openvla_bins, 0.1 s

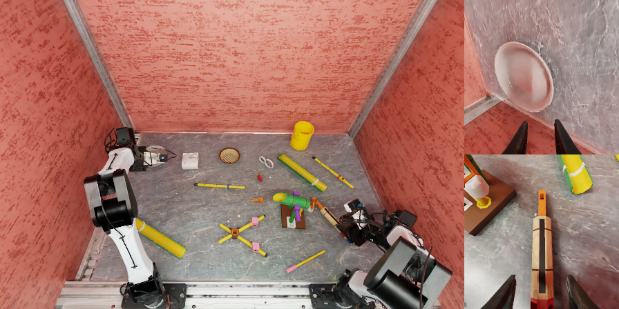R 421 259 860, -38 -3 92, 85 -40 34, 49. L -381 31 1001, -5 15 99, 5 99 -15, 28. Camera 883, 1 -63 -77

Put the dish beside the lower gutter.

128 128 128 128 128 128 132 128 128 128 129 128 129 75
